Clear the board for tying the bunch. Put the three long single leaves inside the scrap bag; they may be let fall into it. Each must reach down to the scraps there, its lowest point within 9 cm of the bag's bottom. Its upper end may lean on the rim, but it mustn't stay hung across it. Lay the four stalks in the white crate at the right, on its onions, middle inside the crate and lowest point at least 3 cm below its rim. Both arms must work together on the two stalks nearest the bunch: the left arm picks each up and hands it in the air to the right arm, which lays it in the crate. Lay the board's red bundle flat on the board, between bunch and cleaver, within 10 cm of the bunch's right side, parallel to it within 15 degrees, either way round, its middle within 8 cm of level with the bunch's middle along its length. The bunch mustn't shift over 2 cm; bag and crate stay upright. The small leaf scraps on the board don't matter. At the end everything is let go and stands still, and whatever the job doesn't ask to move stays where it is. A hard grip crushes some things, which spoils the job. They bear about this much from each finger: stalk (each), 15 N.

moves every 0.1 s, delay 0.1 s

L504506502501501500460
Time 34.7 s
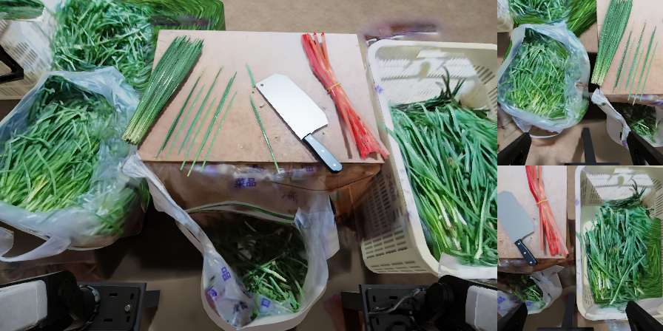C566 R594565305499589545600501500095 L417566311501589547600501497095

L508512505502502500460
L514522509504504500460
L519525513507504500470
L521525516509504500480
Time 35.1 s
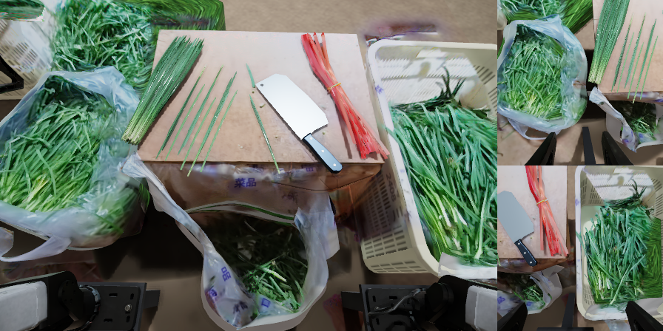C566 R594565305499589545600501500095 L421572311503589545600500494039

L520523520511504500495
L519522522512504499500
L519522523512503499500
L520521524513503499500
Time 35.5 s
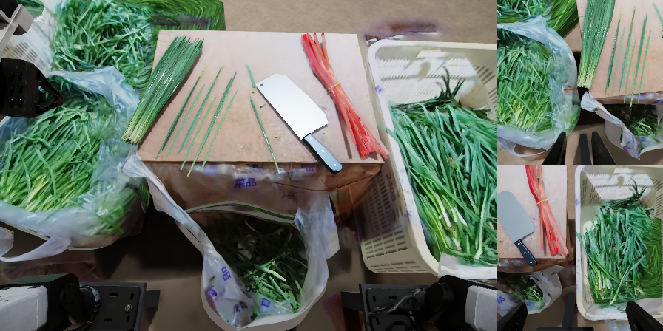C566 R594565305499589545600501500095 L428584314508588547599499487026

L521520524513503499500
L520520524513503500500
L519520524513503500500
L519520525513503499500
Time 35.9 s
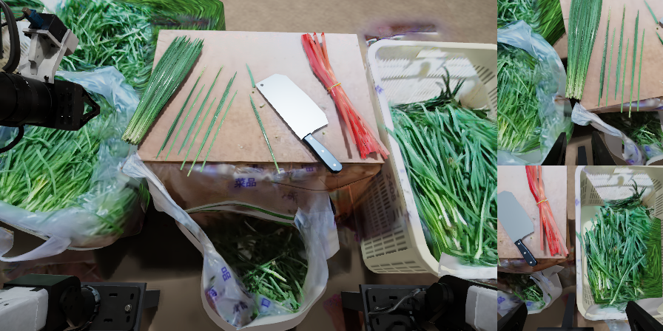C566 R594565305499589545600501500095 L436595318512585551598498480026

L519521525513503499500
L520522526513503499500
L521524526512504499500
L521525526512504499500
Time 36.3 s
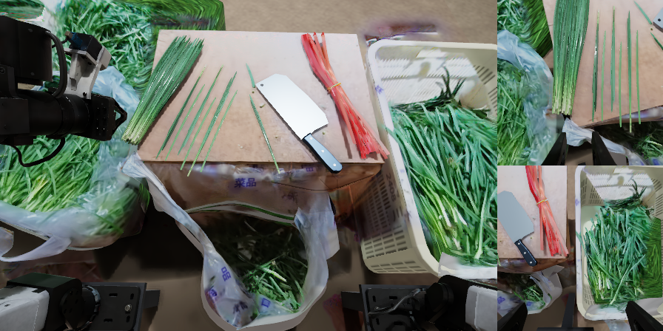C566 R594565305499589545600501500095 L443605322516581556597499474026

L521524526512504499500
L521524525513504499500
L520524525513503498500
L513513521511501498500
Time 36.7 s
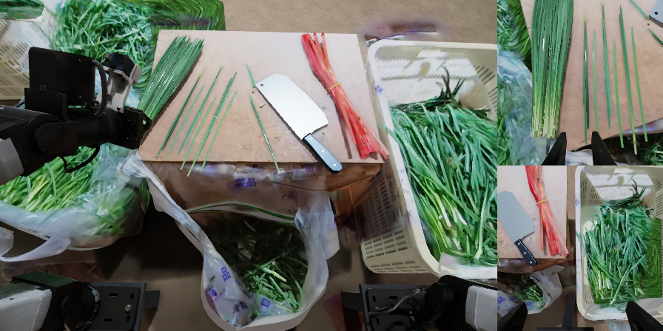C566 R594565305499589545600501500095 L450617326520578559595500467026

L510510521506500499500
L509509520503499500500
L510513517500499501500
L507506515
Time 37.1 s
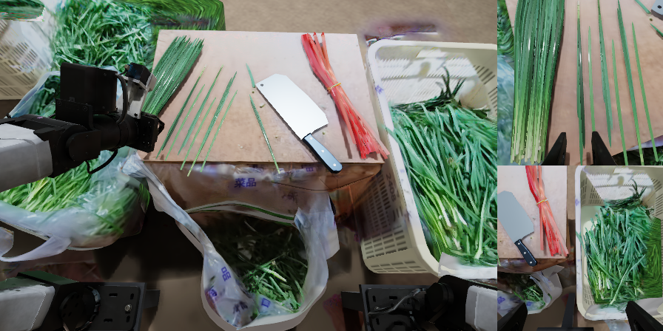C566 R594565305499589545600501500095 L453624329522578559594500466026

L504501515501498501500
L502500515502498501500
L502503514501498501500
L502506510
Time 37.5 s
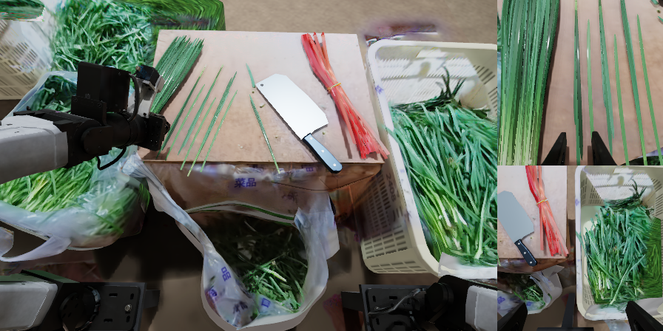C566 R594565305499589545600501500095 L455628331521580556594500466026

L502504510500498501500
L502502511
L502502512501499501500
L501503510500499501500
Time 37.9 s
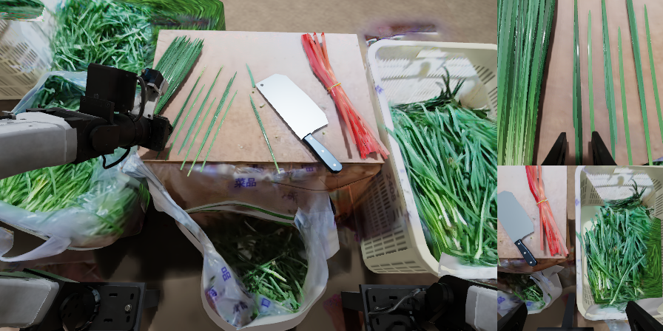C566 R594565305499589545600501500095 L455631331520582554594500466026

L501501509
L501498508
L501497506
L501497506
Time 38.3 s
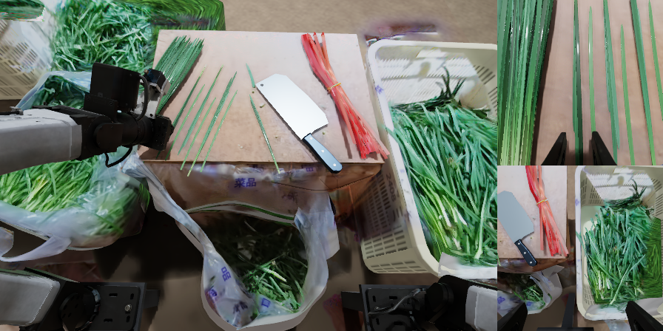C566 R594565305499589545600501500095 L455632332519582553594500466026

L500497506
L500497506
L500497506
L500498504
L500499502
hold
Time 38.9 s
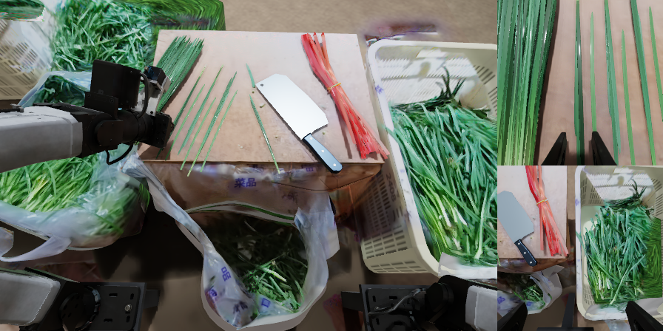C566 R594565305499589545600501500095 L455631333519582554594501466026

hold
L500507501499500500500
L500515501497500501500
L500518500495500501500
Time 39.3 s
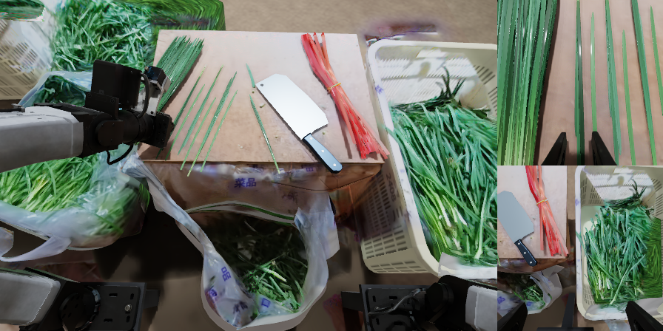C566 R594565305499589545600501500095 L455632333518582554594501467026

L500515500496500501500
L500506501
hold
hold
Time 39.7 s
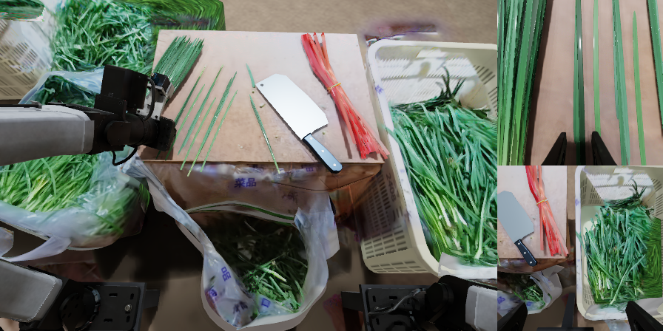C566 R594565305499589545600501500095 L455637333517585550594500467026

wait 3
L500506500498500500500
L500512499496500501500
L500512499496500501500
L499508498
L499507496
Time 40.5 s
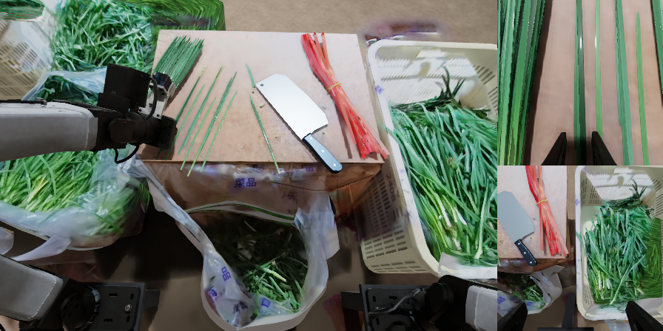C566 R594565305499589545600501500095 L455638335517585550594501467026

L499507494
R495503503500501500460 L499506494497500500484
R491506506500502500460 L499506494497500500484
R483511512499503501460 L499506494497500500491
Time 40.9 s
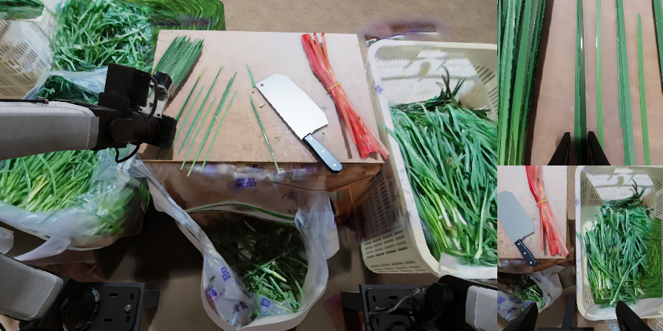C566 R594566306499590545600501500065 L455638335517585550594501467015

R480513515499506501477 L499506494
R478515518500508501487 L499506494
R479517520500509501500 L499506494
R480516521500510501500 L500503494498500500500
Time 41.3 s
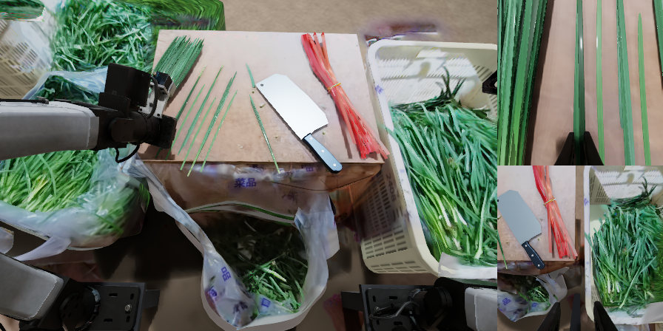C566 R585570309498590543600502499033 L455638335516585550594501467011

R481515522501511501500 L500500494499500500500
R480515522501511501500 L499489493
R480516521500510500500 L498477491
R482514521501510500500 L500463488500500499500
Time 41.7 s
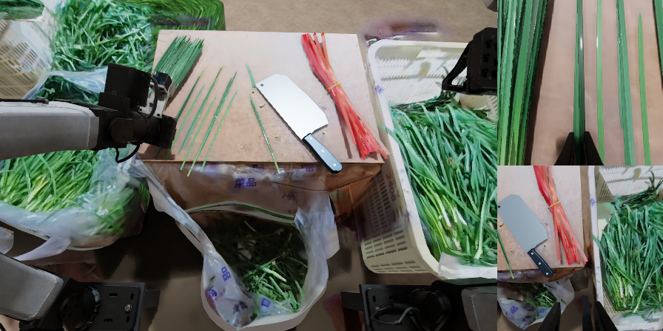C566 R577575315500591541600503493033 L455638334516586549595501467011

R483514519501509500500 L503450489503501499500
R488511515501509500500 L507447496506501498500
R486511516501508500500 L519451498508501497500
R483513518500508500500 L529459497509500497500
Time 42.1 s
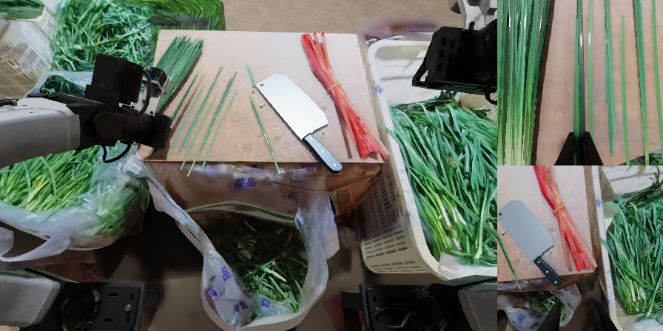C566 R571580320501591541599504488033 L456629330517586547594500467011

R479516520500508500500 L538469494509500497500
R477516521500509500500 L540472497511499497500
R477512522502509501500 L539475500513497497500
R478509523503509501500 L539476503514496496500
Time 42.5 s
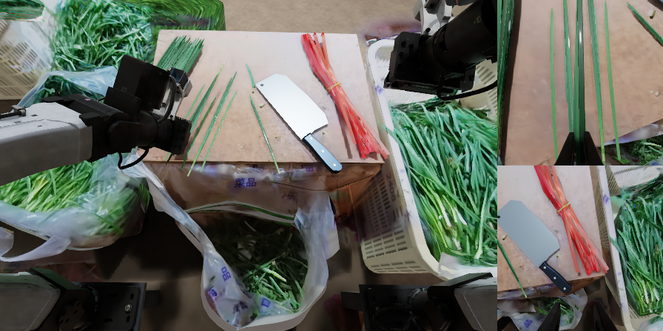C566 R563587325503593537598503483033 L469626324520585548592499462011

R478507524503509501500 L540476505515495495500
R477506524503509501500 L540479506515495495500
R475508522503509500500 L541481507514495495500
R475509521502509500500 L542482507514495495500
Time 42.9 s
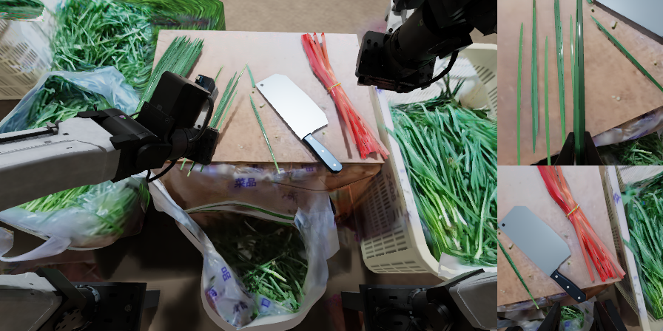C566 R555592331504593536597504477033 L482625320522582553592501461011

R475509519502509500500 L544479508515495494500
R475508520502509500500 L546476509516495493500
R475508517502509500500 L546475510516495492500
R473508516502509500500 L546476509515495492500
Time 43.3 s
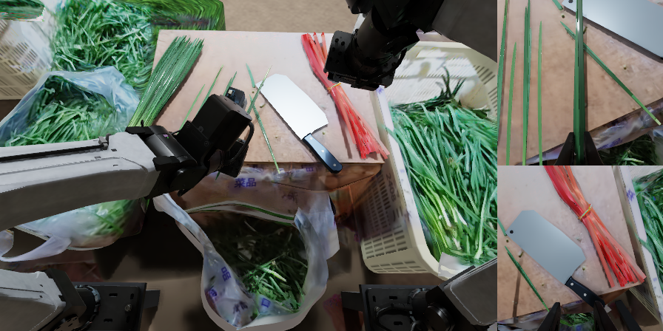C566 R546597336506593535596505471033 L496626317523579557591503460011

R483505510502507500500 L531476512513494493500
R485504508502506499500 L529476511512494493500
R486502506502505499500 L528476510512495493500
R484503507502503499500 L529478510512496493500
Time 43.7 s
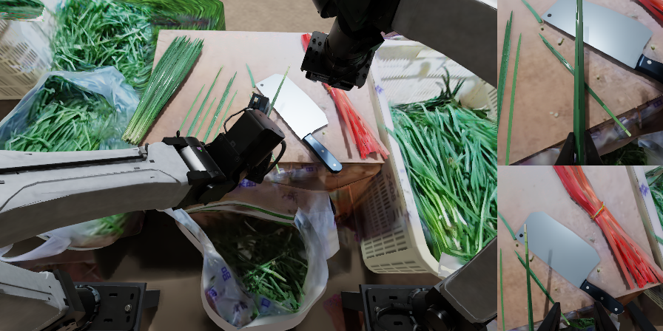C566 R539600339506593536594506467033 L506625316524575562592503461011

R489503505501502498500 L523479508510497494500
R492503504501502498500 L520479509510496494500
R493500505502503498500 L518477510509496494500
R492500505502502498500 L519478510509496494500
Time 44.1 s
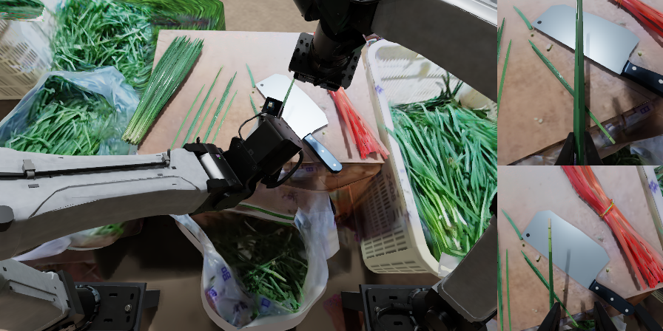C566 R534601339506593536594507466033 L512626315525572565592503461011

R492501504502502498500 L518479508509497494500
R493501504 L516480508508497494500
R495501504501502498500 L515480509508497494500
R494500505 L516479509508497494500
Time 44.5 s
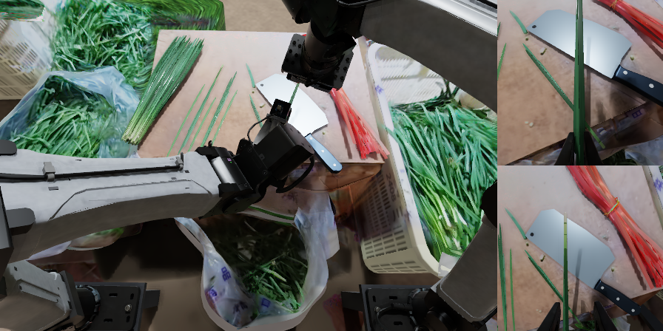C566 R532602340506593536594507466033 L515626314525571566592503461011

R495500504 L517478509508498494500
R497501503501501497500 L514479508508498495500
R499500501501501497500 L510479509507498495500
R501500501501501497500 L507480510507497495500
